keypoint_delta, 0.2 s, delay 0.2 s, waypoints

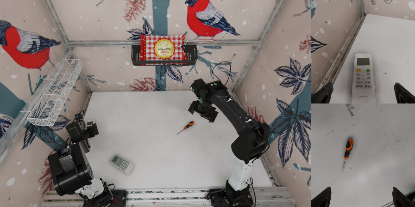R 251 686 482, 10 99 13, 83 -1 -55, 92. L -414 792 479, -25 53 81, 96 2 28, 93. Camera 884, 0 77 64, 100 0 0

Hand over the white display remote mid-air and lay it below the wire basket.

R500500500497500503504500497 L502492490508505497499505497
